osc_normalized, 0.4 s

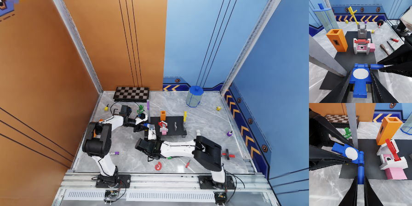R 261 76 87, 84 4 -54, 6 -100 1, 13. L 321 114 106, 5 -90 -43, -100 -6 0, 40. Camera -131 52 897, 64 1 -77, 1 -100 -1

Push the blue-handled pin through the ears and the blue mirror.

[-0.080, -0.011, 0.000, -0.029, 0.016, 0.034, 1.00, -0.001, 0.015, -0.021, -0.079, 0.001, -0.010, -0.12]
